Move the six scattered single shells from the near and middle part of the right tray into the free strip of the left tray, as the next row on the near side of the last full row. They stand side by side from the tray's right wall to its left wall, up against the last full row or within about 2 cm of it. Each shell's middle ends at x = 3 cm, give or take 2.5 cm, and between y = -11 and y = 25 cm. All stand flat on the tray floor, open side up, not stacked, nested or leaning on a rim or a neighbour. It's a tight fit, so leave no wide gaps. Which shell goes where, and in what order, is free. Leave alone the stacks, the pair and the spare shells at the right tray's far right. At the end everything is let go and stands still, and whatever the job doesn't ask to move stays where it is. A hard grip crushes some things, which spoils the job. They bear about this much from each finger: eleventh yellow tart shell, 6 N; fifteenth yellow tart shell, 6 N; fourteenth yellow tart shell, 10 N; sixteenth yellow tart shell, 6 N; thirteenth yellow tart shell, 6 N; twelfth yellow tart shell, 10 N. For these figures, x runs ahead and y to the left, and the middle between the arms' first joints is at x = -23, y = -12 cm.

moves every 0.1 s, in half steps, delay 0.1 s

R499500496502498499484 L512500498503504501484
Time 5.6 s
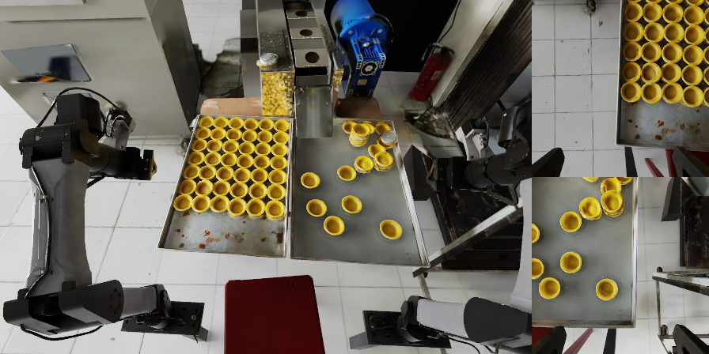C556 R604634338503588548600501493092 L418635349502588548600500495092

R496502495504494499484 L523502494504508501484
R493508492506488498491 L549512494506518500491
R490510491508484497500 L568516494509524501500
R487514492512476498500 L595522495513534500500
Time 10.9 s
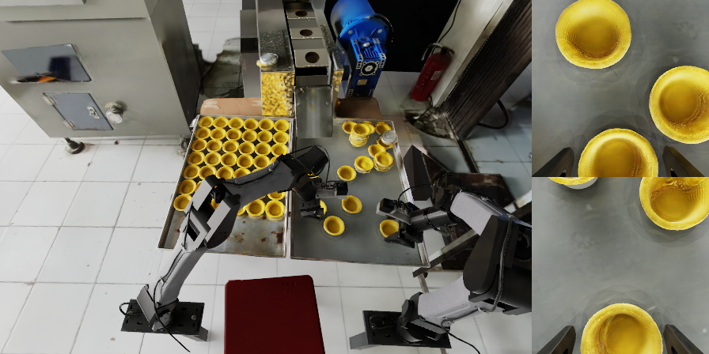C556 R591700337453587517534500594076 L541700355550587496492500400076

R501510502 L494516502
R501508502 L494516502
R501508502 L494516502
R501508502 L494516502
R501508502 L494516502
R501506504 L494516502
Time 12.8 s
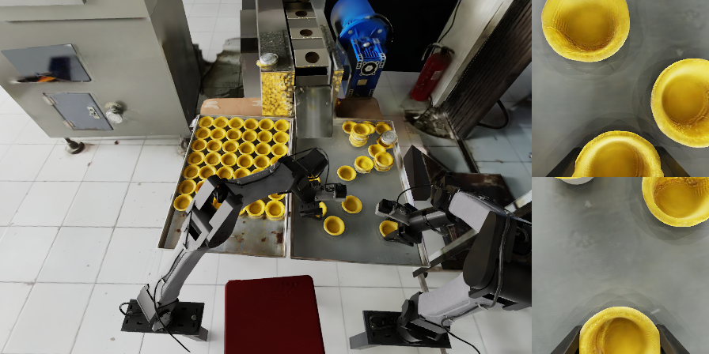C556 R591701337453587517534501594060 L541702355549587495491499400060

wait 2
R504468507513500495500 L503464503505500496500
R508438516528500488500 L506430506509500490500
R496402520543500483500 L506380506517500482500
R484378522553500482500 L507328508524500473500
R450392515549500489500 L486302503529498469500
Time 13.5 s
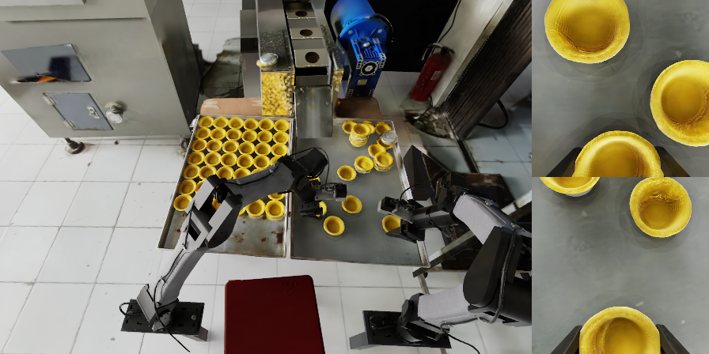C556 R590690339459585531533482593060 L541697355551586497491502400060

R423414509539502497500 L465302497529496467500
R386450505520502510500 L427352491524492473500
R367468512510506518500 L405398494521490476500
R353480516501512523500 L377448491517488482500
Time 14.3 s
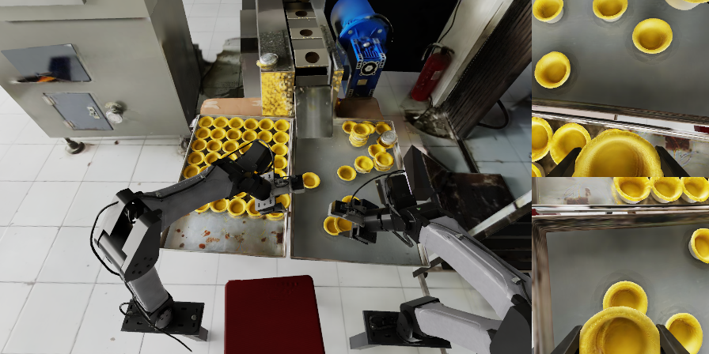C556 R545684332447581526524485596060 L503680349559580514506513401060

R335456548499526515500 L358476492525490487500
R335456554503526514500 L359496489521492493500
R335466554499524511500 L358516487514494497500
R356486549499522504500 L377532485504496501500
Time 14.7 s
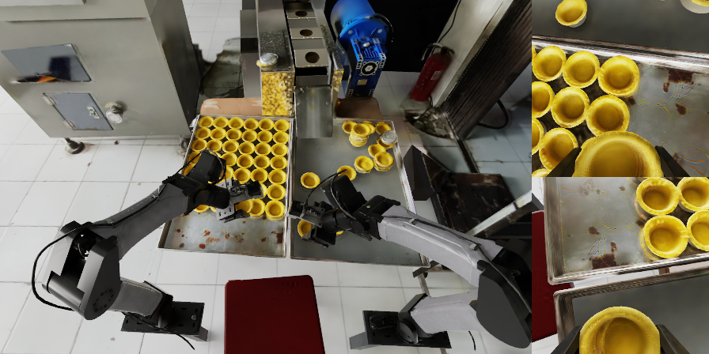C556 R519686332448583519526494596060 L477683348557578524517518403060

R376498545499520503500 L394544481497500503500
R410500539503520501500 L430538473492504503500
R431498538505516502500 L452532472490506501500
R455484536508514504500 L481518475492508501500
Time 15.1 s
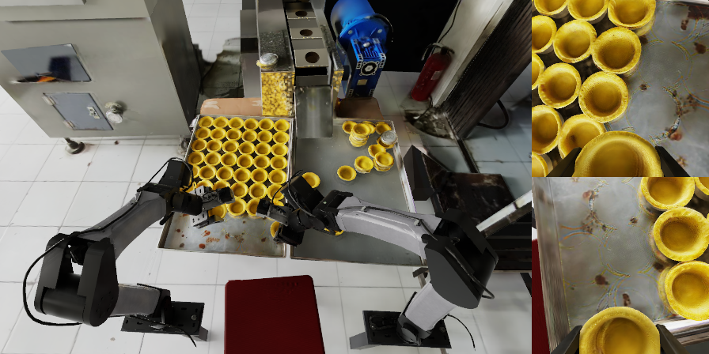C556 R504692333453587515530499595060 L461690347554581525520516403060

R469472534511512507500 L495512479493506498500
R477464533511510509500 L502506480493506498500
R478464529511508509500 L502504482493504498500
R478464529511506509500 L500502483493502498500
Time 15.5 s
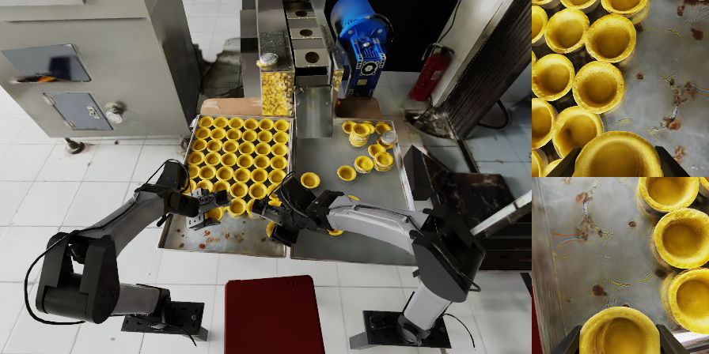C556 R503693334454588516532500595060 L460691346554581523518516403060

R478464529511506509500 L501500485495500498500
R481470524511504509500 L502500487
R486482515508502506500 L501500491
R492490509506502504500 L500498494
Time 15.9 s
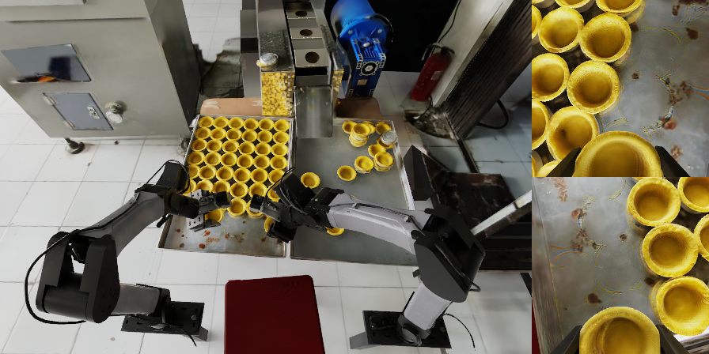C556 R501690337453586520534497594060 L460692345554581521517514402060

R494492506 L499494498
R494492506 L500494500
R497494503 L501494502
R498496501 L501494502
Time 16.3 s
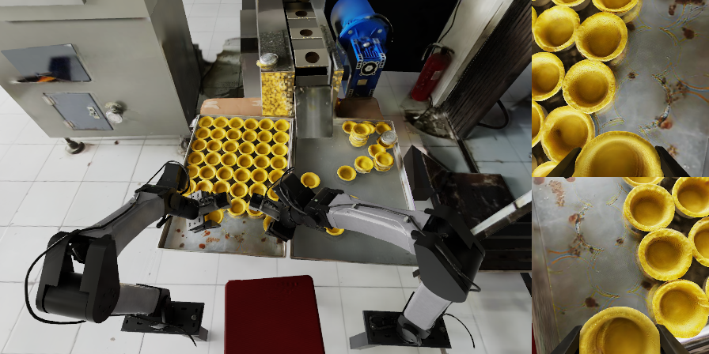C556 R501690337452585521535496594060 L460692345555581520517513402060

R498496501 L501494502
hold
hold
hold
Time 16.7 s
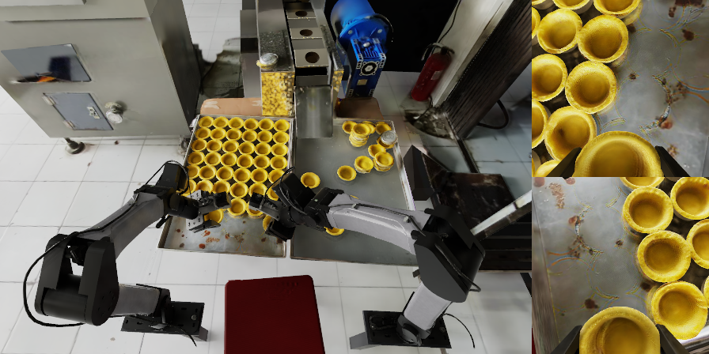C556 R500689338452585522535496594060 L460691345555581521517514403060

hold
R502516499497500497500 L499518498492500501500
R502532499494500494500 L499536496484500501500
R503546497492500490500 L498548494480500503500
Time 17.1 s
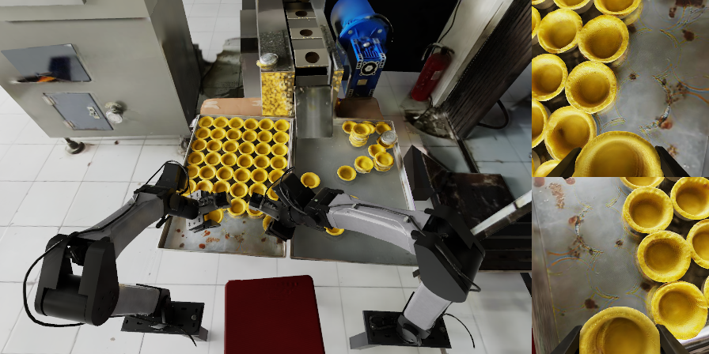C556 R500690338452585522535496594060 L460692344555581521518513402060

R503556497490500489500 L497556492476500504500
R505554496490500489500 L497544492480500503500
R505546496492500490500 L498536494484500503500
R505536496493500492500 L497530497486500503500
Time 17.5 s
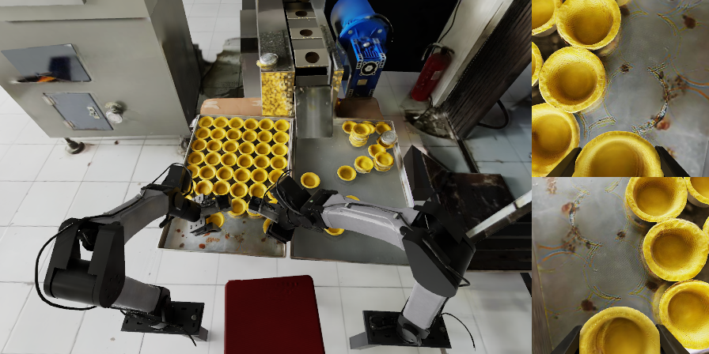C556 R501696337455588518535498594060 L460698343553584513517504402060

R505534496494500494500 L497528497488500502500
R503528497494500494508 L497524499490500501508
R503526497496500495508 L498516501492500501508
R503522497496500495505 L498514501494500500505
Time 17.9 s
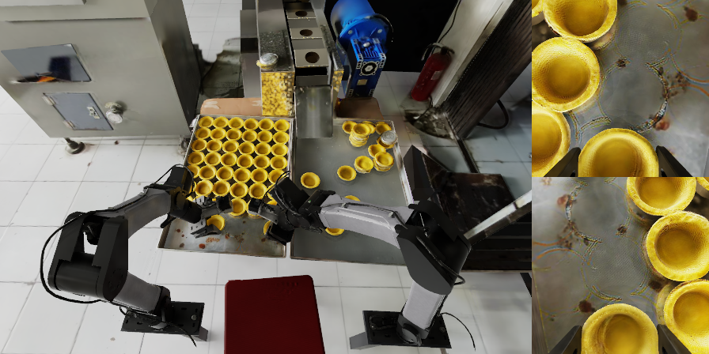C556 R501697337456588518535498594067 L460700342553584510518501402067

R505522496496500495500 L498512501
R505522496496500495500 L500512500
R505522496496500493500 L500512500
R502488499501500502500 L501480510508502499500
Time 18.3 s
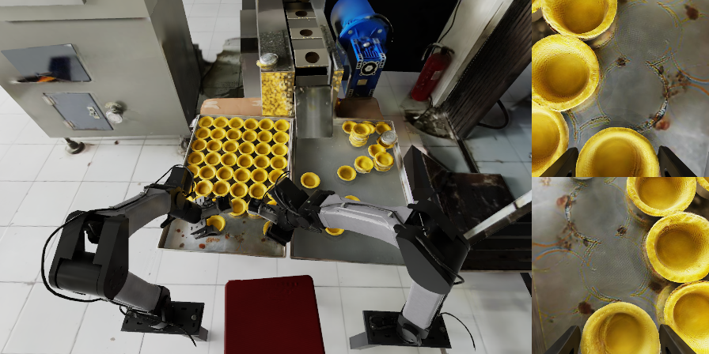C556 R501698337457588517535499594067 L459701342553584509518499402067

R499450503507500508500 L503444520524502496500
R498408505515498518500 L514410529538502493508
R500372506521498524500 L526382538547502490508
R517364511524496526508 L553388543540504488505
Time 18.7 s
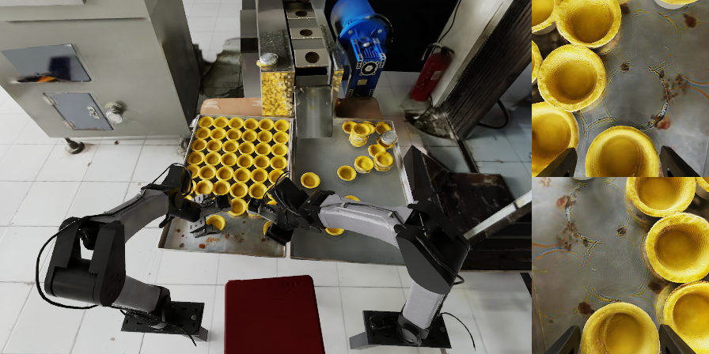C556 R500692338453586520535497594067 L460693344555582518518510402074

R536380513524492521508 L576402550532504487500
R565426518519488512505 L607426560517506488500
R592466521514482504500 L627442575511504488500
R617502521509476495500 L643464591503502490500
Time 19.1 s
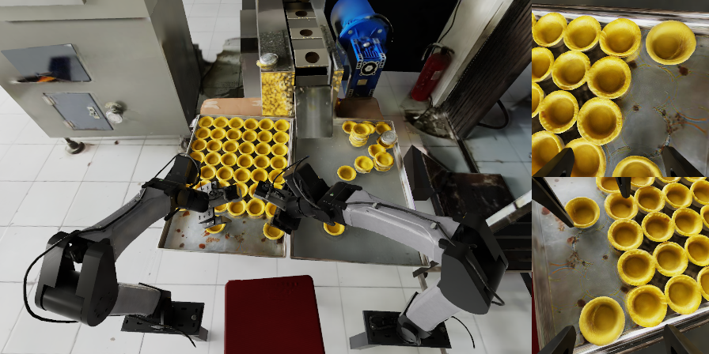C556 R504677342445578530535489593075 L472684348560577521513516402075

R630518521508468491500 L649476597502500493500
R639520518506462487500 L651480601502498495500
R643516510506458487500 L651478601505498496500
R641512505506456487500 L651480601506498498500
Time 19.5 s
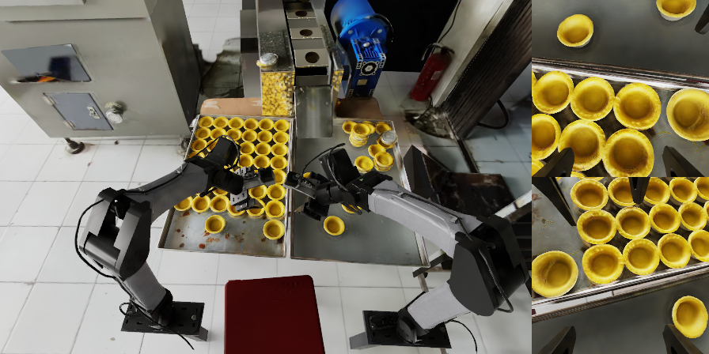C556 R529679354448580531528481594076 L499683361564576512508509401075

R640510501504454486500 L649484595504498499500
R626516497498454488500 L641500585499498503500
R614522499492454490500 L634518577496498506500
R591544494483458493500 L614538560493498511500
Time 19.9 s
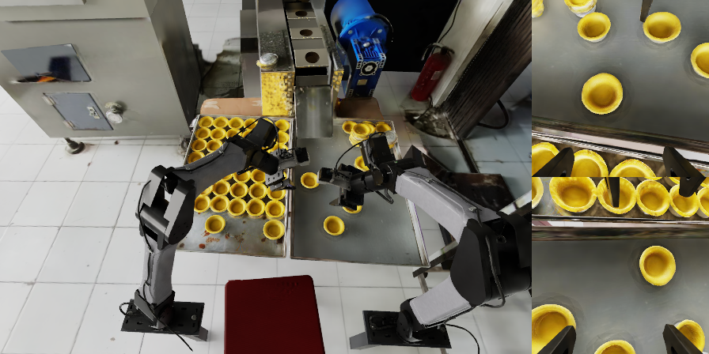C556 R553681362452583528514475596076 L525681377567574510505509401075

R574558481475462496500 L593552549492498513500
R547552469473468501500 L560554528491496516500
R530540464474474505500 L538550519493496515500
R510518463482480508500 L515534507496496512500
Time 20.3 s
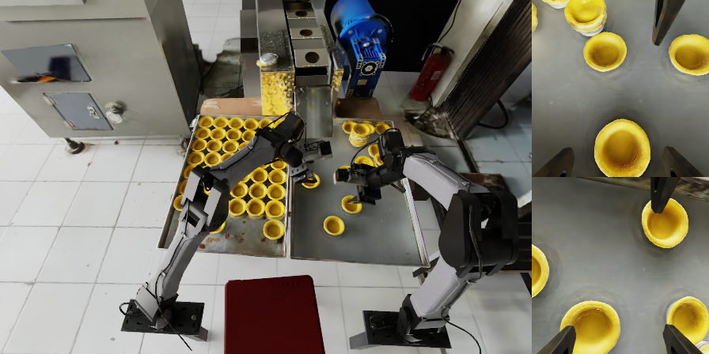C556 R564690365455588516501483598076 L538689383565576505503504400075

R500504464484486510500 L507518502499496511500
R494496464487490511500 L504508501503496508500
R493496467487494511500 L508502504506496504500
R493498468487496511500 L508506506506496504500
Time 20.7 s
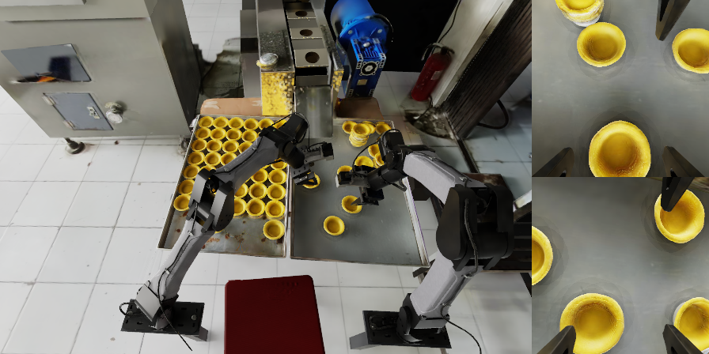C556 R565691364455588513497483599076 L538690383563578503504501400075

R493498468487496511500 L508506506506498504500
R496500470488496508500 L508506506508498504500
R498500475489498506500 L506504504
R499502484493498504500 L502504506
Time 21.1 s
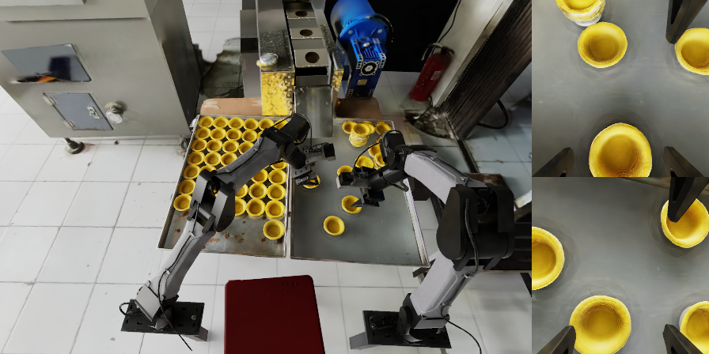C556 R564691362451587509495487599076 L539691383561579506505503400075

R499502490 L500502506
R500502494 L500502506
R501504497 L502502506
L501502504
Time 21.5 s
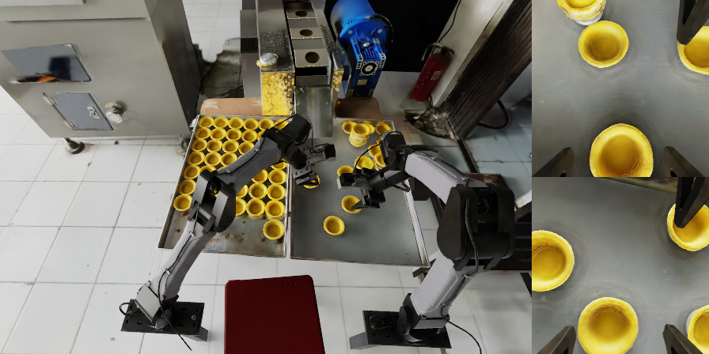C556 R564690361450586507495488599076 L539691383561579507505505400075

hold
hold
L497504499
hold
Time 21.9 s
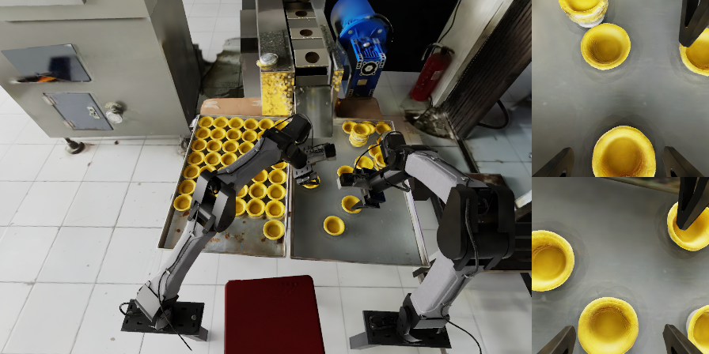C556 R564690361450586507495488599076 L539691384561579507505505400075

hold
hold
L500496500
L500496500
L500496500
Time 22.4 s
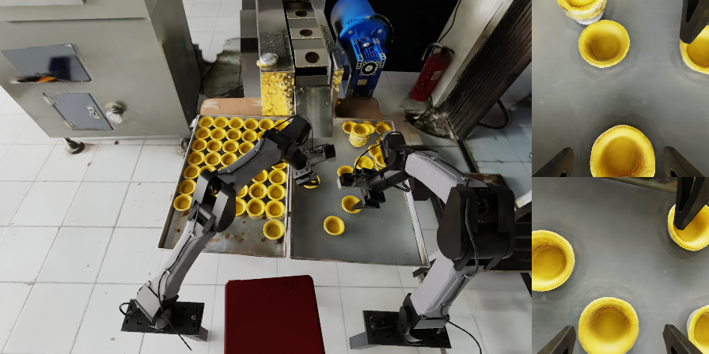C556 R564691360450586507495489599076 L539692384561579507505505400075

L500496500
L500496500
hold
R501520497493500498500 L498512501496500501500
R504538494487500498500 L496530501493500504500
R503552490483502500500 L495548498491500505500
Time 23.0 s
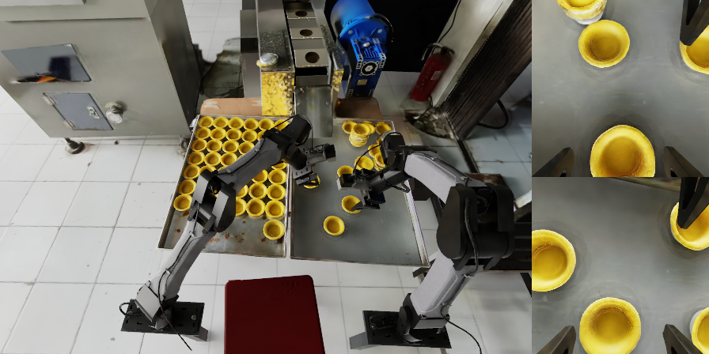C556 R564693360450586505495492600076 L539692384561579507505505400075

R503554490482500498500 L494560496488502508500
R502538493487500498500 L493552492489502506500
R501524497493500498500 L494542494491502505500
R500508500 L496522493493502504500
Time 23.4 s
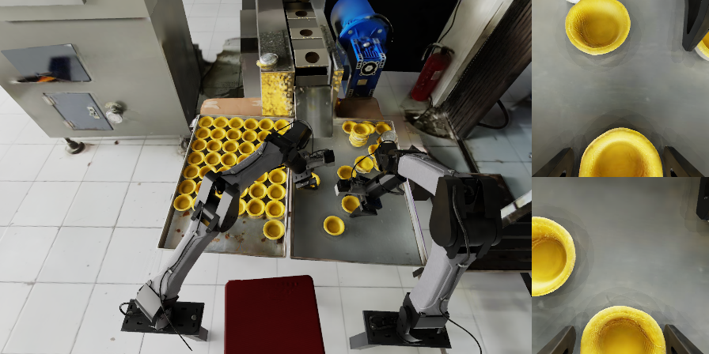C556 R565701358450586496495502600076 L539700383558581504505501400075

L496514495
L496512495
L496508495
L496502495
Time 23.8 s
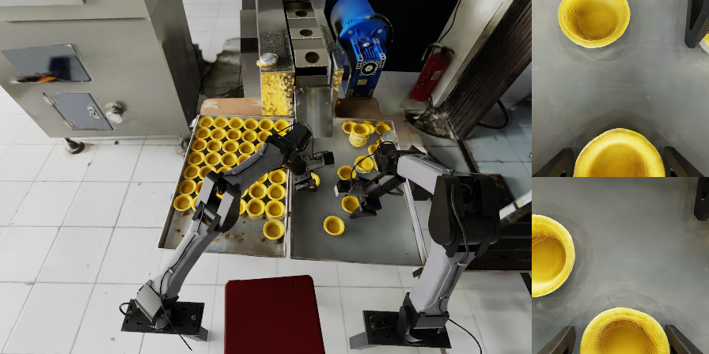C556 R565701358450586496495502600076 L539701383557582503505500400075

L497500497
L497502497
hold
hold
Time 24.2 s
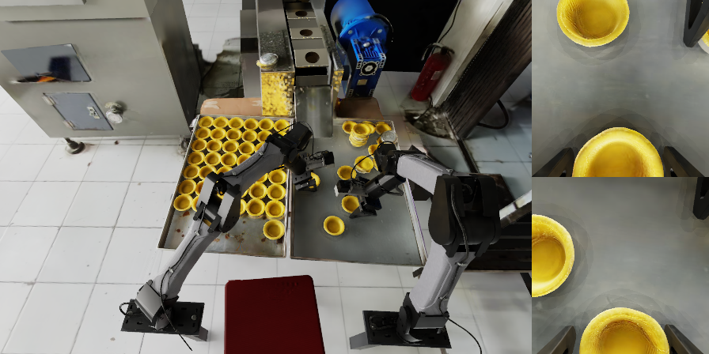C556 R565701358450586496495501600076 L538701383557582502505499400075

hold
hold
hold
hold
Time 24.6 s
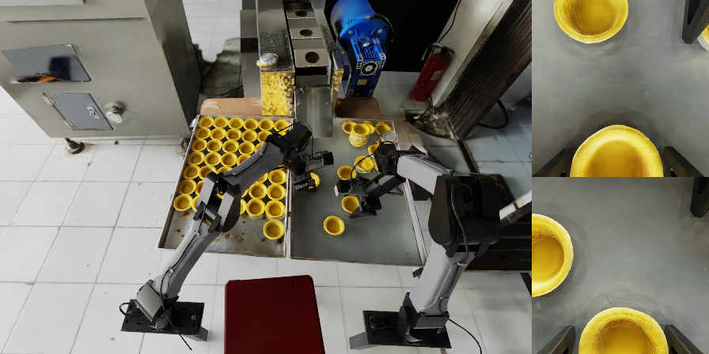C556 R565701358450587497495501600076 L538701383557582501505498400075

R503498501500500500482 L502498499501500497483
R501498502500500500482 L502500499501500497483
R501498502500500500491 L500500500501500497491
hold
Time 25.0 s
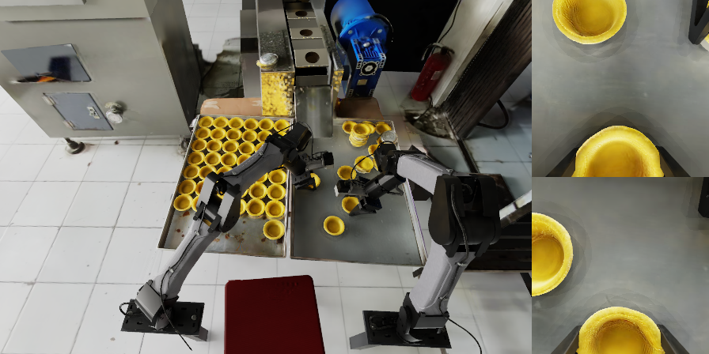C556 R565701358450587497495501600060 L539702383558581501504498400060

hold
L496498499
R500468506511500501500 L498462501506498500500
R500438513522500501500 L499426504511498496500
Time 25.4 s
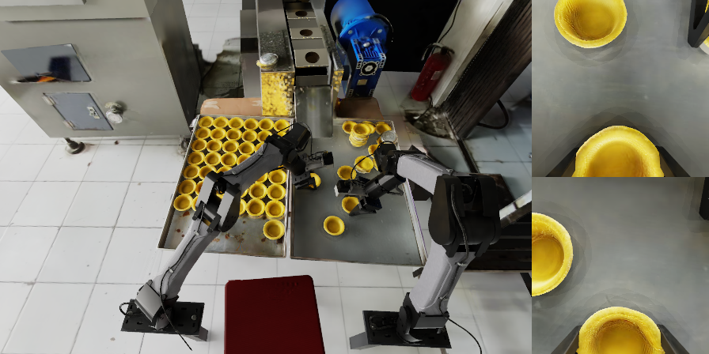C556 R565701358450587497495501600060 L539702383559581501504498400060

R494402515532500502500 L498364507521498488500
R489374517541502503500 L496304508529496480500
R473382507539504503500 L483282500534498476500
R458404495531506504500 L472286493535498473500
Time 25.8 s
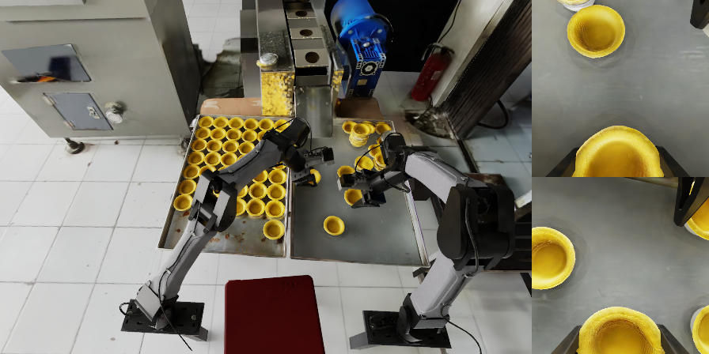C556 R564686361450586512496483599060 L537687382562578506504504400060

R433442485518510509500 L445344483530496477500
R420464483510514511500 L426396483527496480500
R402482485504518511500 L401450477523494486500
R388488488501522515500 L390468476523496486500
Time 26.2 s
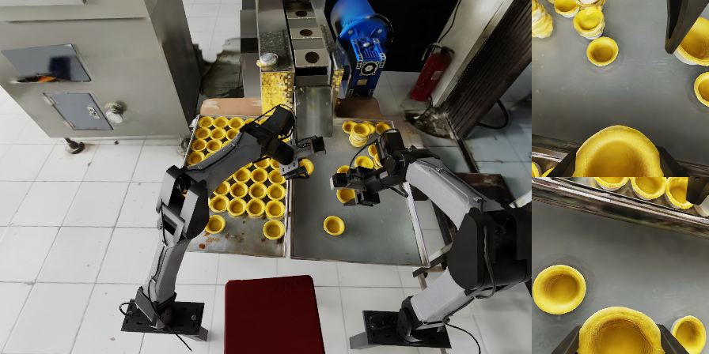C556 R554680356448584516497479598060 L526674376564576512507510401060

R375488488499526515500 L385468472524496483500
R373488488499530515500 L385460472528498482500
R373480493499534515500 L384456470530500481500
R372476495500536517500 L383458468530502483500
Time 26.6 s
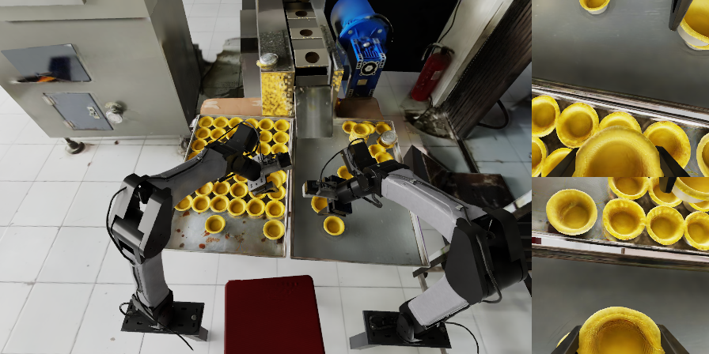C556 R531683348447583514504486599060 L499680366562576517513511402060

R370476496499536515500 L383464466529502486500
R368480499497536516500 L380472463528504490500
R367484501496536512500 L379478461525504493500
R363482509498536513500 L376484458525504498500
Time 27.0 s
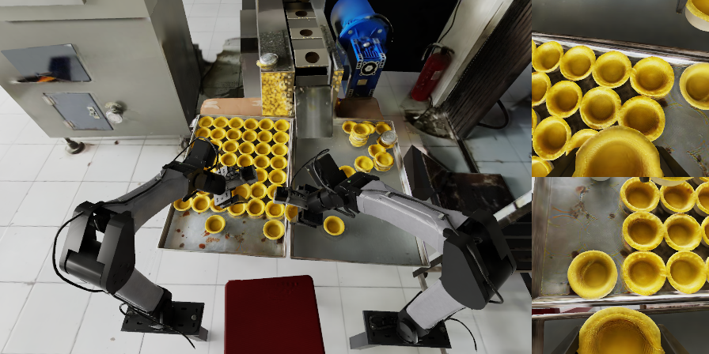C556 R512684341447583515514492599060 L475682358562574525518518403060

R370484515499536511500 L376500454518506502500
R378490514499534509500 L376518447508506506500
R398506518498530505500 L397532446498510505500
R415520518497528503500 L416540446489510504500
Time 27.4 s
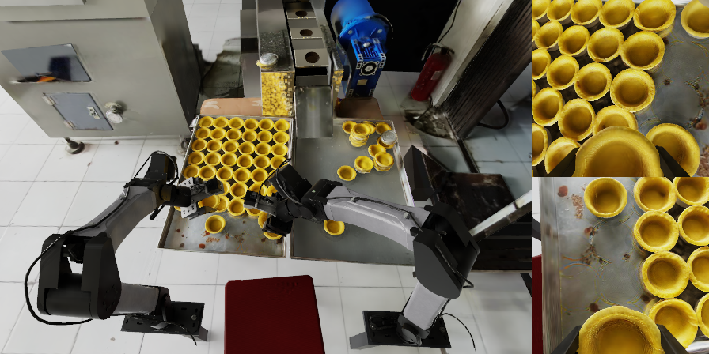C556 R493686338450585516525496597060 L451686352557576532522523405060

R439522519498522501500 L448534452487512498500
R451520519501518502500 L467534459484512495500
R465502521504514505500 L489522468485512493500
R471490520506510506500 L505508477489510493500
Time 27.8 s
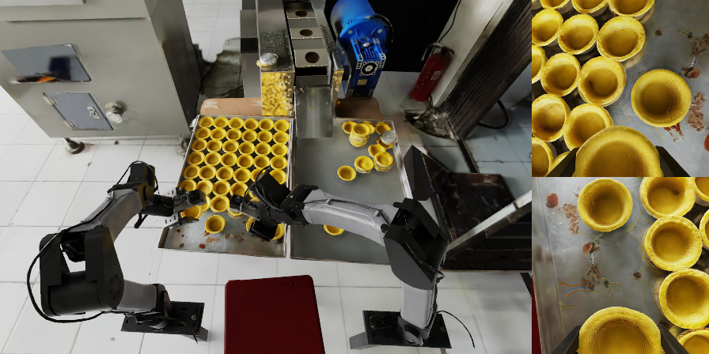C556 R488693337454588516531499595060 L442692348556579527519519404060

R474480522507508508500 L512496485495506491500
R476480521509506508500 L513492489495504491500
R477482519507504508500 L511492490495502491500
R478486516506504506500 L512492492495502491500
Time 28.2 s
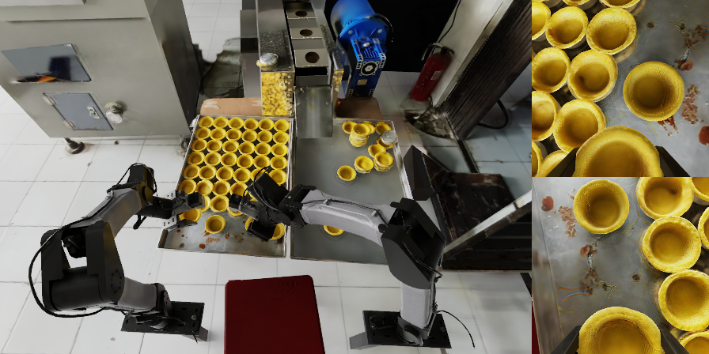C556 R487692338454587517533499594060 L442693347556579525518519403060

R480486515506504506500 L510492492496502493500
R483490512506502506500 L507494496496502495500
R488492508504502505500 L504494499
R494496506 L501496504
